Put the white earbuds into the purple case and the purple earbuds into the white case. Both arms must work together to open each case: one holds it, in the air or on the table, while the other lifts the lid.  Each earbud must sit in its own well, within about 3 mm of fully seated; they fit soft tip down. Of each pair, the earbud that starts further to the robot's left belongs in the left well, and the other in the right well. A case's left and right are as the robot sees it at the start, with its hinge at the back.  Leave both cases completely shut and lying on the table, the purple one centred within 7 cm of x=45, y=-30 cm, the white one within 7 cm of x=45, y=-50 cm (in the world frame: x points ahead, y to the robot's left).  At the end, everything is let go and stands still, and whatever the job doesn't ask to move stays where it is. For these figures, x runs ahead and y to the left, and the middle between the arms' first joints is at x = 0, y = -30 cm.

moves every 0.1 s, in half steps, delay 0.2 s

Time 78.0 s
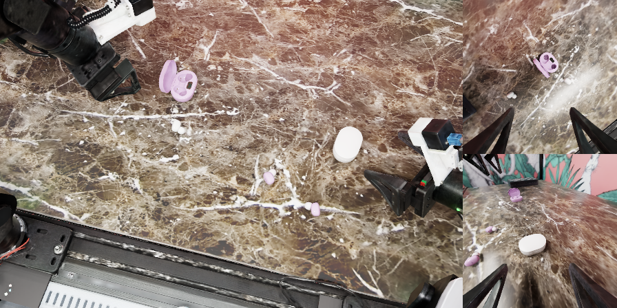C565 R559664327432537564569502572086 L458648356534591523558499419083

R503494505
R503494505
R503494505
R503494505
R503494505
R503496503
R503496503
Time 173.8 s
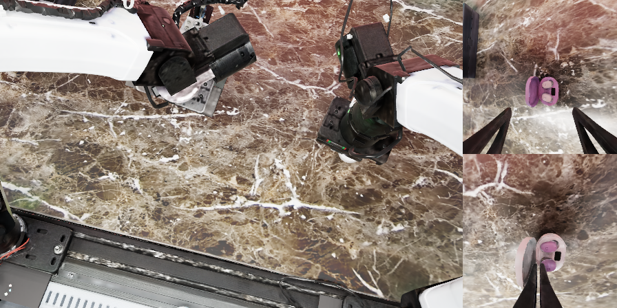C565 R544669332496598518590511458002 L477660359488584553593528476091

R505504503503504495500
R505502505503504495500
R505502505503504495500
R505502503503504495500
R505502503503504495500
R505502503503504495500
R505502505503504495500
R505502505503504495500
R507502502
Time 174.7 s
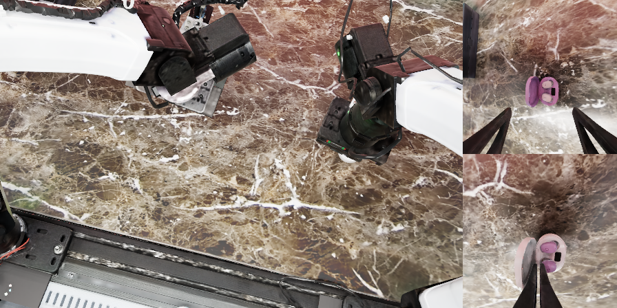C565 R544669332496598518590511457002 L477660359488584553593528476091

R505502503
R504502501
R504502501
R504502501
R504502501
R504502501
R504502501
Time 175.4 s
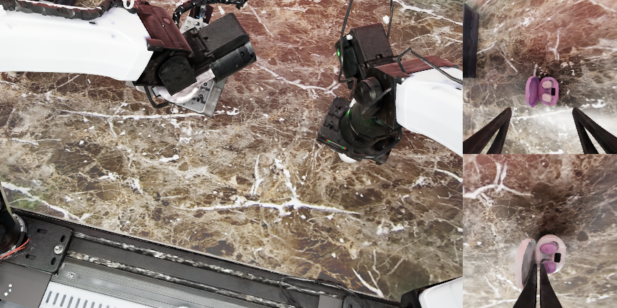C565 R544669332497598519590511457002 L477660359488584553593528476091

hold
hold
hold
hold
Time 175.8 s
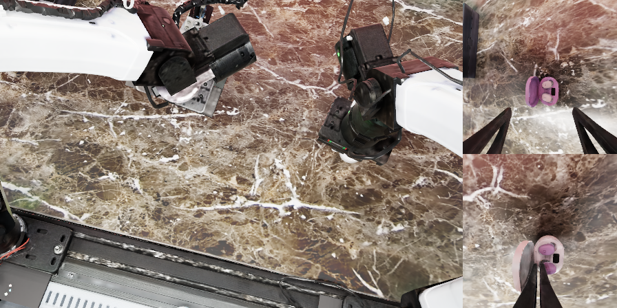C565 R545669333499598519589510455002 L477660359488584553593528476091

hold
R498492501501498504500
R500484500502496506500
R503470497505494513500
R505458495509492520500
R507454494510490524500
R506458492511488526500
